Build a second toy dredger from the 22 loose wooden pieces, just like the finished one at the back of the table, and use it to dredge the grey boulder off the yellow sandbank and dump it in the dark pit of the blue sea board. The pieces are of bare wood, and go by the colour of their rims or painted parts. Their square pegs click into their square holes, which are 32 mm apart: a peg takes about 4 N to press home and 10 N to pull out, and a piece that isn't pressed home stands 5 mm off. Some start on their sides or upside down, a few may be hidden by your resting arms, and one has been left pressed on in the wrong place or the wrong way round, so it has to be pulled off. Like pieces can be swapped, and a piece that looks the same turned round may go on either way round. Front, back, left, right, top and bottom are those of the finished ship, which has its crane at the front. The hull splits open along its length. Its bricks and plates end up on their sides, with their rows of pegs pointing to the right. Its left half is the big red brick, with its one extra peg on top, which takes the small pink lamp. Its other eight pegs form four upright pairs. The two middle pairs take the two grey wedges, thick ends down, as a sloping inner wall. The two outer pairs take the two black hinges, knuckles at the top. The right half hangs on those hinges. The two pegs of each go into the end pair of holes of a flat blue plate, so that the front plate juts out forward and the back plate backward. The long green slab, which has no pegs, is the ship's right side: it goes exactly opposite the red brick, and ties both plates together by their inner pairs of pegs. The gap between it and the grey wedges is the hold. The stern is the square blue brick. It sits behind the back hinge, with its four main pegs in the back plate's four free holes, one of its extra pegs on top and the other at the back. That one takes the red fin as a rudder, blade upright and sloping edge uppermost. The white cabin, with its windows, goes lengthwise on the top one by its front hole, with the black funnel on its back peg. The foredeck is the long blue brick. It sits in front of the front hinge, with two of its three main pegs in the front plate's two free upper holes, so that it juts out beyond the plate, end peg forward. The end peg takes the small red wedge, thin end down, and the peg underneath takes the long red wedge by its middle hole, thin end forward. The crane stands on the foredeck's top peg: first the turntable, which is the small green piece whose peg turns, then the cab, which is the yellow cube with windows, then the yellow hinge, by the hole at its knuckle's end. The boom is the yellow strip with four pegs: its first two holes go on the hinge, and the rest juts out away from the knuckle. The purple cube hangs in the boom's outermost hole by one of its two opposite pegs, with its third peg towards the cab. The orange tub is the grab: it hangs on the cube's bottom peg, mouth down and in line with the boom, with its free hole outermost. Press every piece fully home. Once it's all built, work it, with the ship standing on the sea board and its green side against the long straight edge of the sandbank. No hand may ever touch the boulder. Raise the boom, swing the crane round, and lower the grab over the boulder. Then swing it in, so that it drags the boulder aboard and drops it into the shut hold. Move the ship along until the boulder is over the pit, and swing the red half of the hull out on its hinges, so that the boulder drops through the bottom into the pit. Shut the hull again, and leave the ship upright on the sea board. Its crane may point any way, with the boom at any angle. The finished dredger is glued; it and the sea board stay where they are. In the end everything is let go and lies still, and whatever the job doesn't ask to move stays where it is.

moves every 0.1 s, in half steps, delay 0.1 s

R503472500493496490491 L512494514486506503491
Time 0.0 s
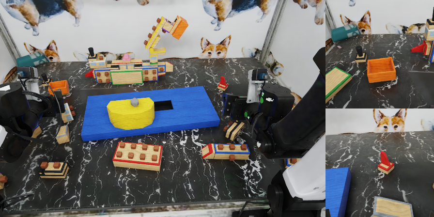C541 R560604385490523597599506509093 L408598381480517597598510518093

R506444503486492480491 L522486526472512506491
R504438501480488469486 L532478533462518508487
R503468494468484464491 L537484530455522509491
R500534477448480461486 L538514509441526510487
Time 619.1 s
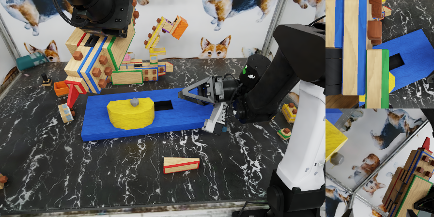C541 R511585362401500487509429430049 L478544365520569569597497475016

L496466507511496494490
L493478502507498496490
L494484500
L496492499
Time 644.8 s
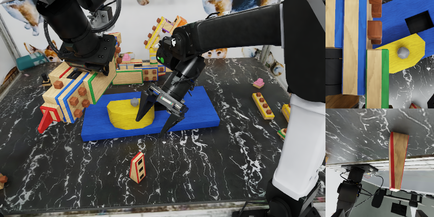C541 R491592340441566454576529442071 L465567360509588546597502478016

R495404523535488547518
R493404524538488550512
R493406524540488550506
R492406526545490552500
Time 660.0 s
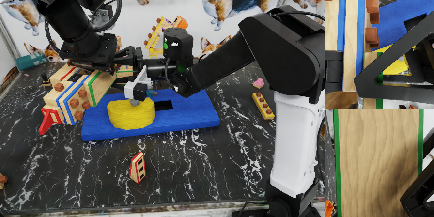C541 R462572367401499486501400503064 L466567361510588547598501478039

R503444497517500514490 L494528480486502506500
R503444497519500515490 L494526480486502506500
R503444497517500514490 L494528480486502506500
R503446497517500514490 L494528480486502506500
R503450497516500512490 L491514475486502506500
R503454497516500512490 L491500469486502506500
R503456497514500511490 L488488463487502507500
R503460497514500511490 L487486459487500507500
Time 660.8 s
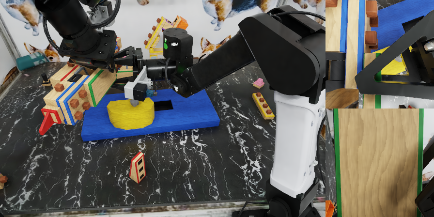C541 R462572367401500486500400504064 L467562360512586550597499477039

R503462497512500511490 L481494456485500510500
R503462497512500511490 L478500457482498510500
R503464497512500511490 L479506461482498510500
R503466497510500510490 L481512462480498512500
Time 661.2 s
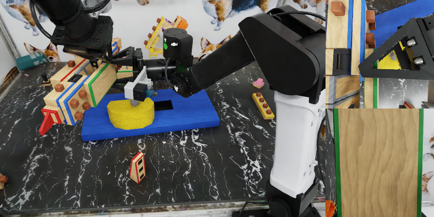C541 R462573367401500486500400504064 L466555358513585551597498477039

R503468497510500510490 L481518465482500513500
R503468497510500510490 L484520468482500513500
R503468497510500510490 L484524471482500513500
R503468497510500510490 L485524472482498513500
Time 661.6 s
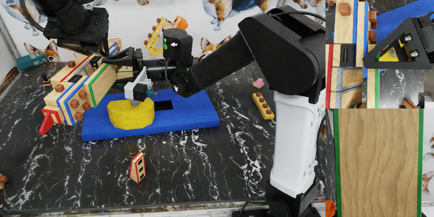C541 R462573367401500486499400504064 L465553356513585551597499477039

R503472497509500508490 L485530475480498512500
R503474497507500507490 L488534478480500512500
R503474497509500508490 L490540479480500512500
R503470497509500508490 L491540480480500512500
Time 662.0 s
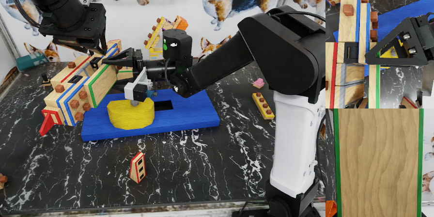C541 R462574367401501486498400506064 L465551355513585551597499477039

R504468496511500508490 L491540480480500512500
R504466496511500508490 L491540480480500512500
R504464496513500510490 L491540480480500512500
R504462496514500511490 L493540482480500512500
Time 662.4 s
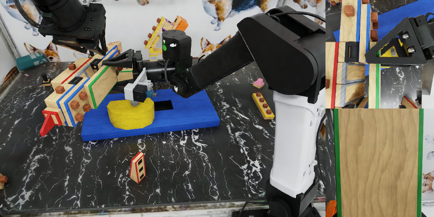C541 R462575367401502487497400507064 L464552355512586550597500478039

R504460496514500511490 L494536483483500512500
R504460496513500512490 L497528486487500507500
R504460496513500512490 L497520486490500504500
R503460494513498512490 L497518489492500503500
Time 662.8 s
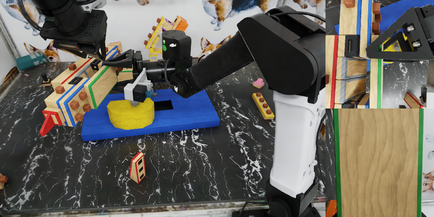C541 R462575367401502487497400507064 L464554354510587548598501478039

R503460494513498512490 L497518489490502504500
R504460493513498512490 L497518489490502504500
R503460494513498512490 L497518489492502503500
R504460496513498512490 L497516489492502503500
R503460494513498512490 L498516490492502503500
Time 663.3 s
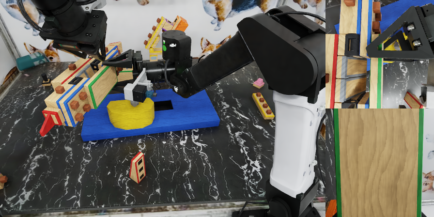C541 R462575367401502487497400507064 L464554354509588547598501478039

R504458496513500512490 L498518490492502503500
R504458496514500514490 L498516490492502503500
R503458494514500514490 L498516490492502503500
R504458493513498512490 L498516490492502503500
R504458493514498511490 L498516490492502503500
R504458493513498512490 L498516490492502503500
R504458493513498512490 L498516490492502503500
R504458493514498514490 L498514493494502503500
R504458493514498514490 L499512496
R504458493514498514490 L500508497
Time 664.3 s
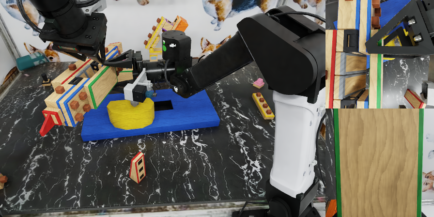C541 R462575367401502487497400507064 L464555353509589545597502478039

R504458493516498512490 L500504497
R506458494516500512490
R504458496513500512490
R504460496513500512490
R504458493513498512490 L496484496504500490500
R504460493513498512490 L493466493508498480500
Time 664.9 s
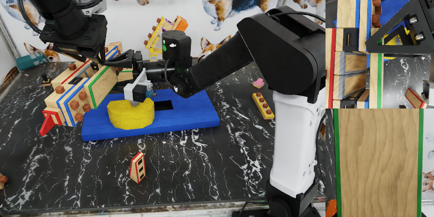C541 R462575367401502487497400507064 L464556352509589544597501477039

R504460493513498512490 L490446487514498469500
R504460496513500512490 L488430486518496461500
R504460496513500512490 L487426485518496459505
R504460496513500512490 L491430483516496460505
